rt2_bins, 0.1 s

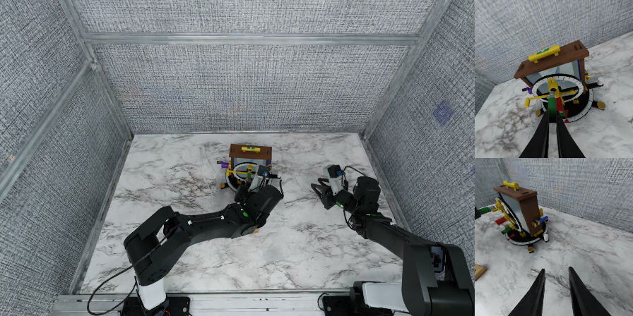R 367 -229 139, 77 52 -36, 56 -83 0, 33. L 366 14 160, 94 6 -34, -7 -94 -34, 12. Camera -119 60 885, 63 0 -78, -1 -100 0

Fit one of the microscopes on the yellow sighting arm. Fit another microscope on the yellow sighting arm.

0 128 128 128 128 128 128 164 128 128 128 128 128 128 255
